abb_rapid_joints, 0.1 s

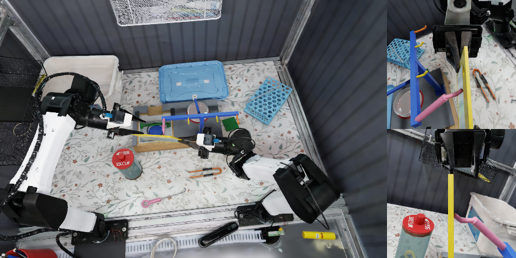R joints 30 80 21 72 -50 -9, 227 -27 244, 18 97 16, 93 -22 31, 5. L joints -12 90 92 -81 65 96, 252 93 311, -11 -90 -42, -92 25 -30, 30. Camera -91 -49 923, 46 -3 -89, -10 -99 -2
T_ROB_R: MoveAbsJ [30.2,80.3,21.0,72.2,-49.7,-9.3], vmax, fine, tool0;
T_ROB_R: g_MoveTo 4.7;
T_ROB_L: MoveAbsJ [-12.4,89.7,92.5,-81.2,64.7,96.4], vmax, fine, tool0;
T_ROB_L: g_MoveTo 29.6;

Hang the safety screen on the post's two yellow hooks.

T_ROB_R: MoveAbsJ [29.7,80.4,21.1,70.6,-48.0,-9.3], vmax, fine, tool0;
T_ROB_R: g_MoveTo 0.0;
T_ROB_L: MoveAbsJ [-12.3,90.6,93.0,-81.9,64.6,96.5], vmax, fine, tool0;
T_ROB_L: g_MoveTo 30.0;
